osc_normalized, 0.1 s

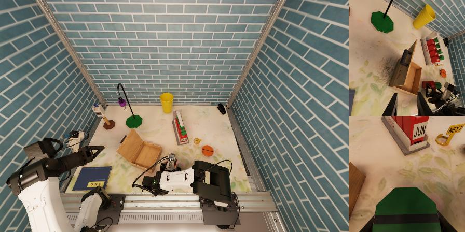R 185 -57 56, 78 -24 -58, -27 -96 2, 68. L 186 284 270, 70 -42 -57, -1 -81 58, 26. Camera -58 -60 801, 64 -1 -77, -1 -100 1

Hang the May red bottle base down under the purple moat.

[0.004, 0.002, 0.000, 0.000, 0.000, 0.000, -0.42, 0.000, 0.000, 0.000, 0.000, 0.000, 0.000, 0.45]
